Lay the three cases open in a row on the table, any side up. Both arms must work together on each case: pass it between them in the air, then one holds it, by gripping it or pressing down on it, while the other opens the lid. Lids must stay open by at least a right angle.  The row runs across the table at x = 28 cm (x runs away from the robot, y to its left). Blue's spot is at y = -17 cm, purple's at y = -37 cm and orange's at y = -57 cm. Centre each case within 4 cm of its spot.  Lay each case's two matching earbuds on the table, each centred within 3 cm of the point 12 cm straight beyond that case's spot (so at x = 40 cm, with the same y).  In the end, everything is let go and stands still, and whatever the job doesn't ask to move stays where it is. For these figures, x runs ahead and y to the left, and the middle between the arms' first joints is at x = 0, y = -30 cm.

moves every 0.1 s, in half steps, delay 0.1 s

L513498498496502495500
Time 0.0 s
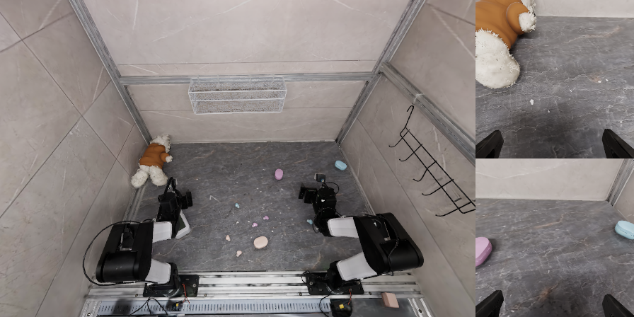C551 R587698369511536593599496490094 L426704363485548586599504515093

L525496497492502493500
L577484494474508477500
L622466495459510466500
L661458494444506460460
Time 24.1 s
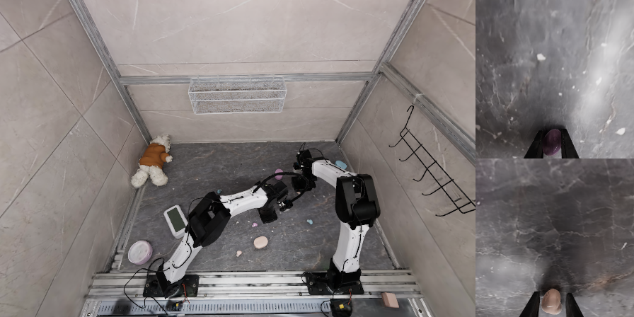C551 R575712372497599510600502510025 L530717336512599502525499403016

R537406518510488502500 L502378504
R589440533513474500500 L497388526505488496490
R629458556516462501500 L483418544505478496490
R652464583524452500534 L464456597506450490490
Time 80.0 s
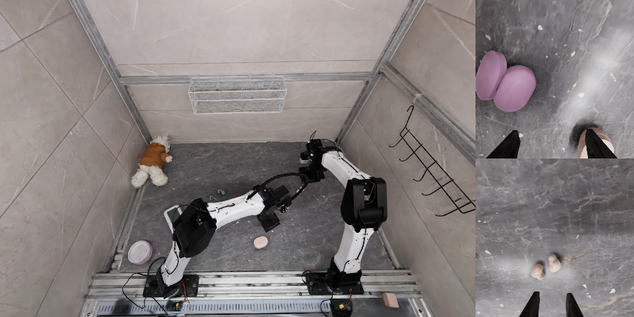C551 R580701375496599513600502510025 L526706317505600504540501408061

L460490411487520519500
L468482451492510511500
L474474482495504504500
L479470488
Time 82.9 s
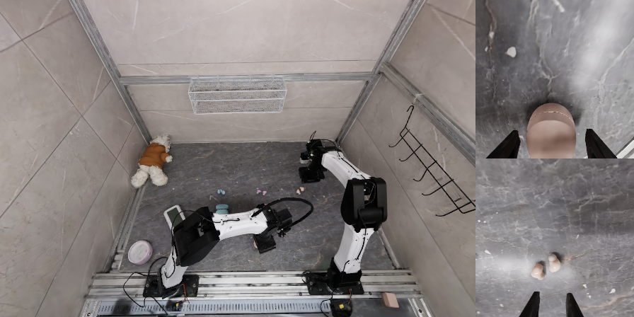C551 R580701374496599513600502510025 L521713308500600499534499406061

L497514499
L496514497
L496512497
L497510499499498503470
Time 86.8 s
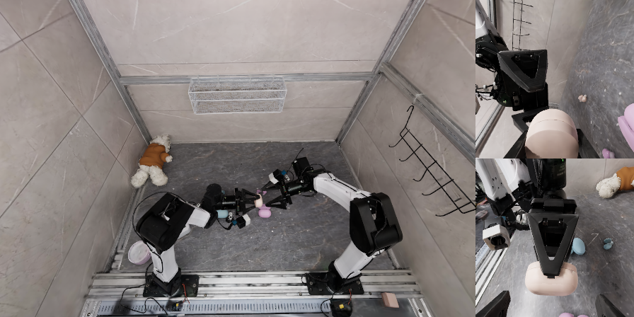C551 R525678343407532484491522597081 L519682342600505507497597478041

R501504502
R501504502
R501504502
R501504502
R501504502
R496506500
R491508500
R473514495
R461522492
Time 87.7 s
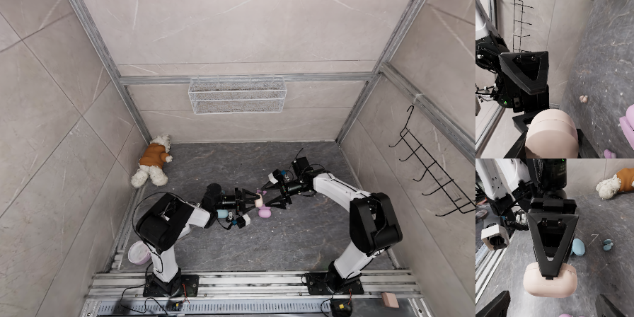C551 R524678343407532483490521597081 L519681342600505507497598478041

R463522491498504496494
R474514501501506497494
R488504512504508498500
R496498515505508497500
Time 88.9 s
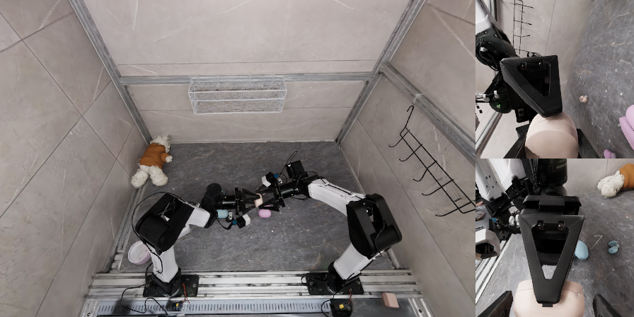C551 R518681342407533484492523597076 L519681342600505507497597478041

R499502498500500500469
R499500498500500500469
R500500500500500500483
R500500500502500499486
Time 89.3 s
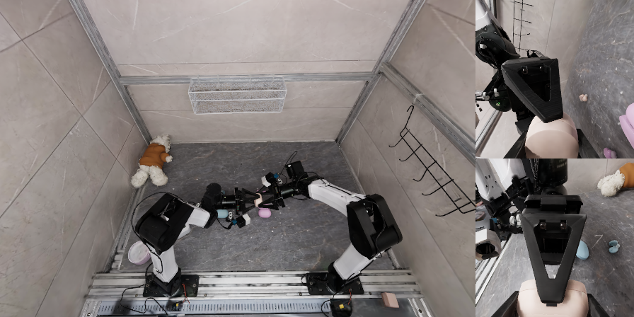C551 R518681341407533484492523597060 L519682342600505508497597478041

R501500502502500499486
R501500502502500499486
L500500500499500498529
L500500500499500498529
L500502500499500498520
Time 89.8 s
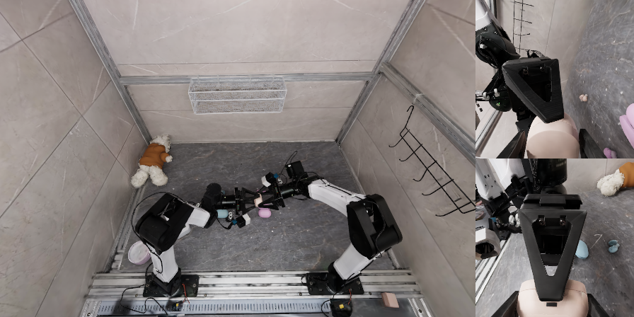C551 R518682342407534485493523597059 L519681342600505508497598478068

hold
L500500500499500503500
R499496498499498498490 L501496502498500505500
R497496499500496491490 L503480505497502512500
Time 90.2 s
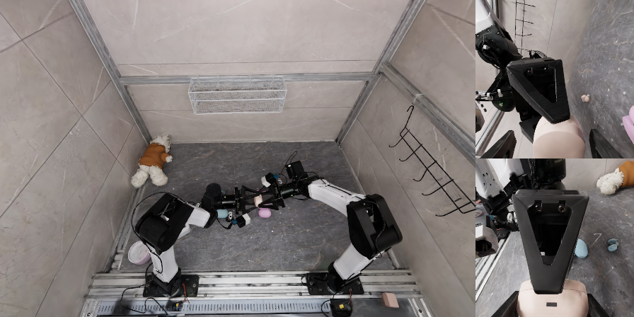C551 R519682341408535484492523597059 L519680343600505508497597478069

R496496500501496484490 L502464510497504517500
R495496503503496483490 L502470508497504517500
R496510497499496483490 L500482504496504515500
R501524493495498485490 L496490500498504510500
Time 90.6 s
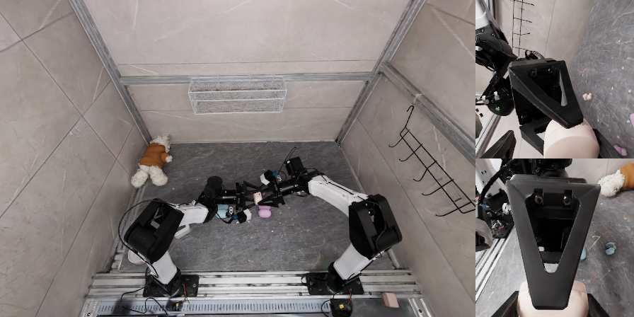C551 R518678342409538484491519598059 L520675344599512507491597476069

R502526495494500487490 L489490501501504506500
R503528496493502490490 L479480501
R504526500493502490490 L468470502
R505524502494502492490 L458466505506502499500
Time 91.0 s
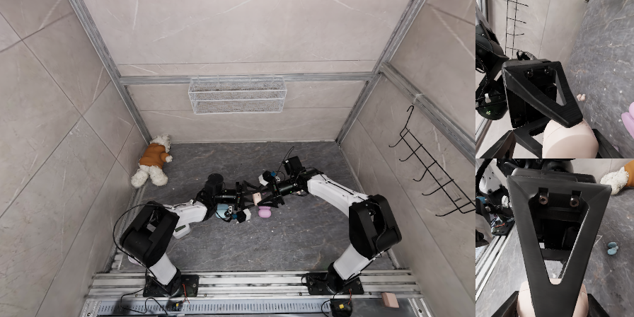C551 R517678342410540483490519598059 L517675343599516505486595473070

R505524502494502492490 L453464504509502496500
R506526499492502493490 L448470503511502495500
R505526497492502493490 L445474500511502495500
R506520493492502493490 L448480498503492496500
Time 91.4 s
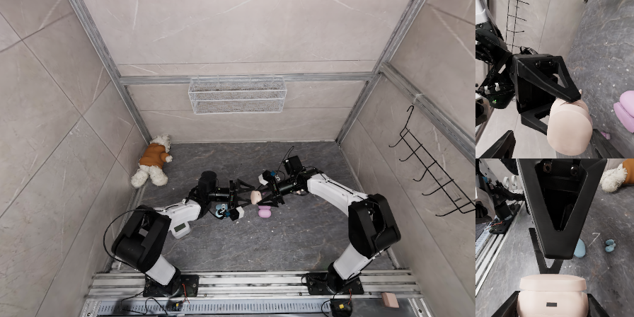C551 R519682342412545484493523597059 L509671345599515508488596474070

R505504491495502498490 L457496494487486502500
R533498500489520485490 L442534499452462510500
R563502506481538469490 L422560513420436514500
R601510507470562450490 L402574522400412512469
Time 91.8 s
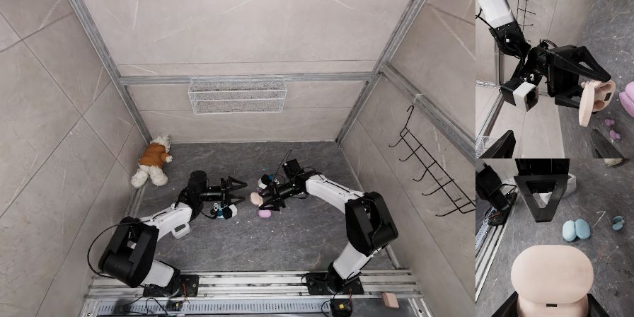C551 R525690340419557486508535594059 L500669345596518523493590458063

R628510512464582438490 L394580528390400510469
R644516513460594430490 L388588534388390502484
R648528514460604426490 L381598534389382500500
R654538511463610427490 L381602530398382495500
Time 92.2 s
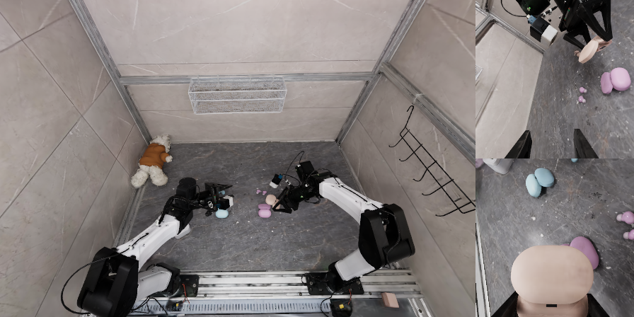C551 R547696340444583501560539570059 L486674349576536554523562425039

R655540510469614426490 L382600527409384495500
R653534514481612427490 L407586518431408495500
R647528521491610429490 L429568509453434498500
R614516521501588446490 L455546504471460500500
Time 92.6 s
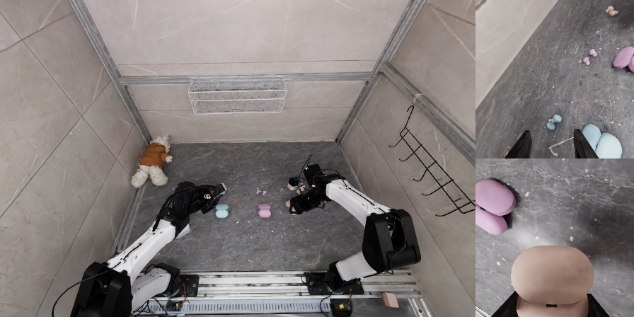C551 R567703339480598504594518529059 L475682351553553566555539426039

R584506522508568461490 L471532500483476501500
R546498522510542480490 L482522500490486502500
R520494524512526492490 L487518500495492503500
R507492523512514501490 L490516498495494504500
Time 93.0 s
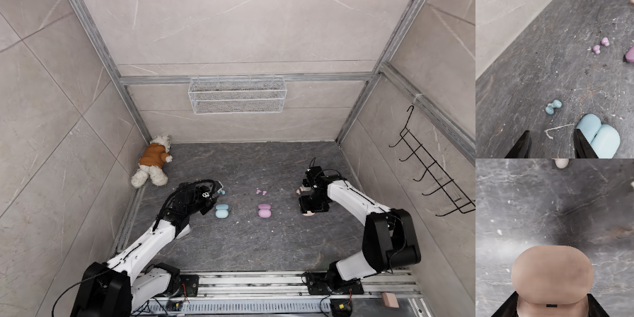C551 R578705339500600506600500505059 L472684351547556568562534429039

R500490522512510503490 L493514499497496504500
R497490521512508506490 L495514498
R494490520512506506490 L496512497
R494490520512504506490 L496512497
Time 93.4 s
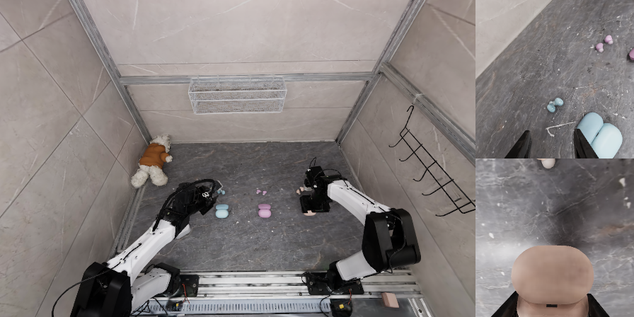C551 R578705339500600506600500502059 L471685351546557569562535430039

R493490519510504506490 L498510496
R493490514507502506490 L500506500
R495492509506500504490
R494492505
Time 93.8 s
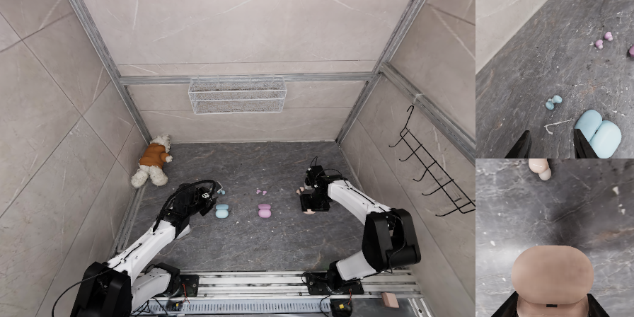C551 R578705341499600509600501500059 L471686351545558568562534430039

R495492504
R496494502
hold
hold
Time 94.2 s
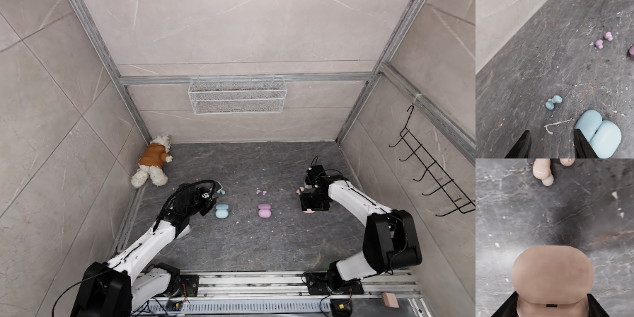C551 R578704342499599511600501500059 L471686351545558568562534430039

hold
hold
hold
hold
R500508500
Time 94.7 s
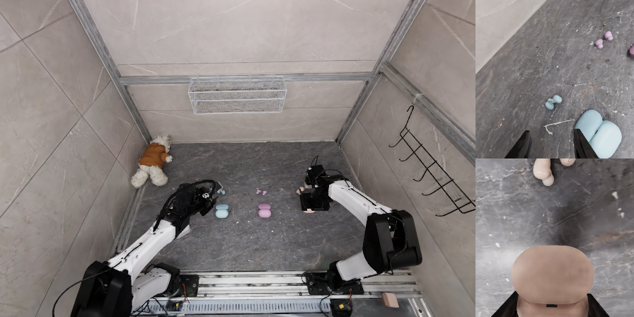C551 R578704342499599511600501500059 L471686351545558568562534430039

R502516499
R501542497497500499490
R501568493495500498490
R499568494493500499490
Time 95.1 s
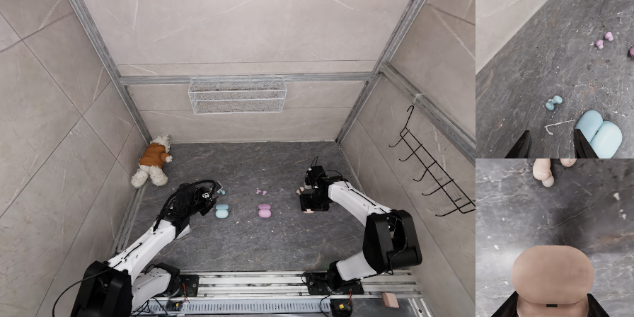C551 R578707341499599511600501500059 L471686351545558568562534430039

R501560497495502498490
R502538504
R502524504
R502520499
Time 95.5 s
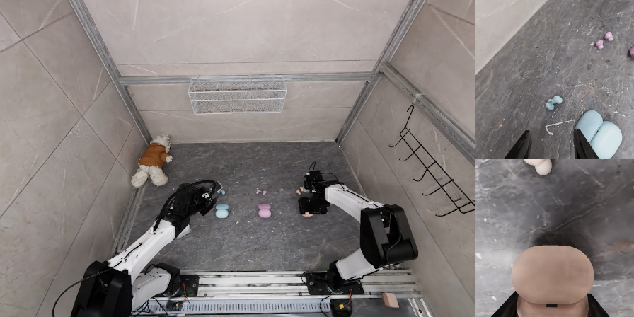C551 R578713342499599511600501500059 L471686351545558568562534430039

R502520495495500498490
R503520492492500497514
R503518492492502497513
R502510495495500498510
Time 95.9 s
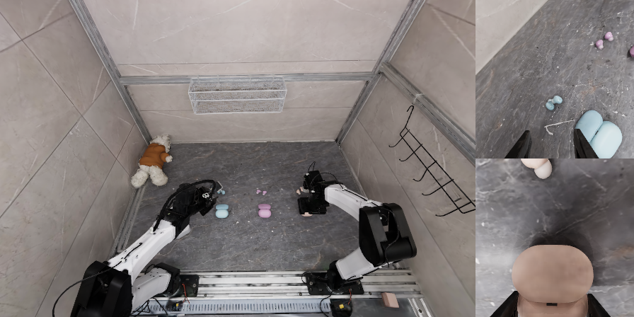C551 R578715341499600509600501500071 L471686351545558568562534430039

R501504497
R499482498
R499464498
R499426498
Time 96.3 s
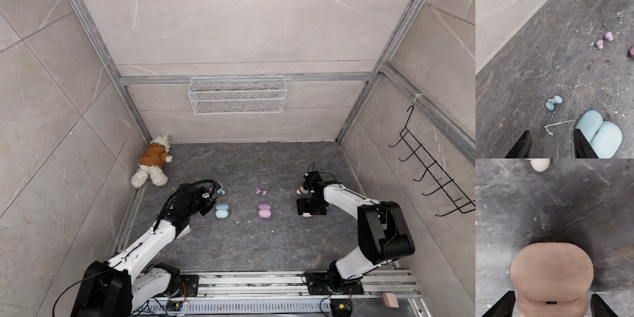C551 R578715340499600507600501499071 L471686351545558568562534430039

R498388505
R502382486
R505394455
R509424431
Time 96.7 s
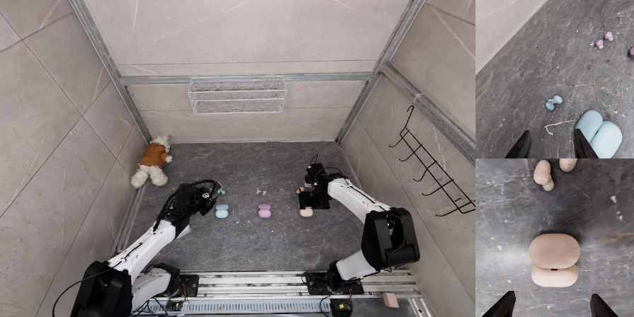C551 R578700341499599511600501500071 L471686351545558568562534430039

R509440431
R507462455
R504476471
R502484486
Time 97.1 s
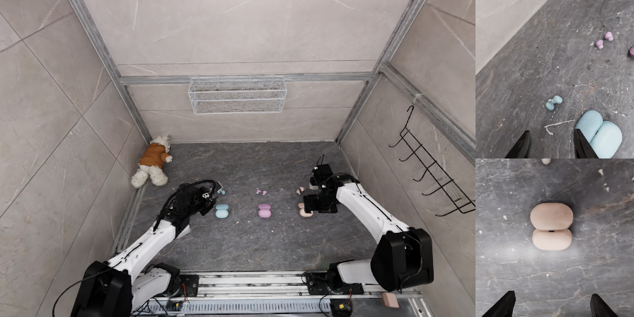C551 R579694333499600508600501499071 L471686351545558568562534430039

R501486493
R500486496
R499486498
R500486500
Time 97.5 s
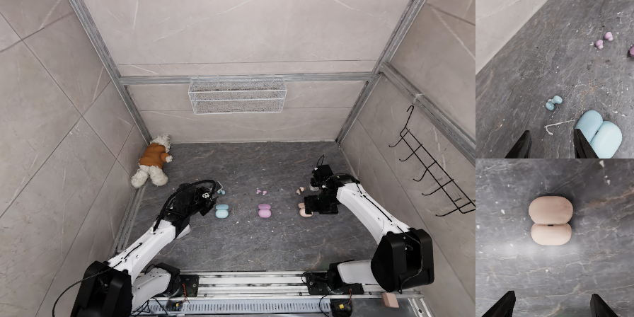C551 R579694332499600507600501499071 L471686351545558568562534430039

R499488503
R498490505
R498494505
R499498503
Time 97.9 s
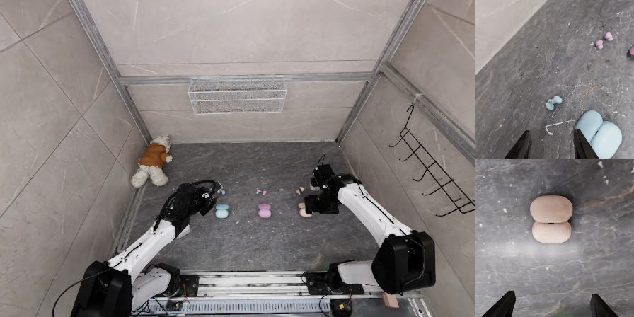C551 R579693332499600508600501500071 L471686351545558568562534430039

hold
hold
hold
hold
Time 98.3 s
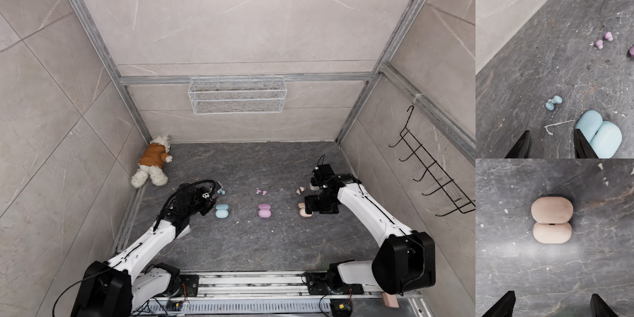C551 R579693332499600508600501500071 L471686351545558568562534430039

hold
hold
hold
hold
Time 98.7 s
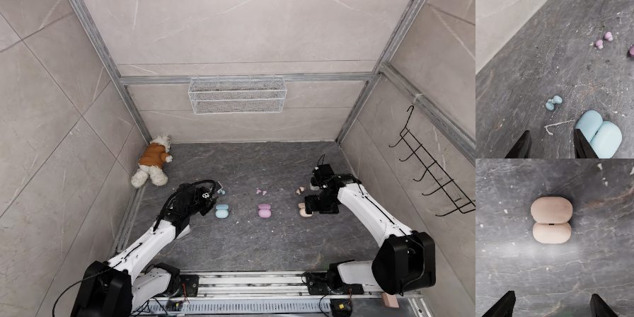C551 R579693332499600508600501500071 L471686351545558568562534430039

hold
hold
hold
hold
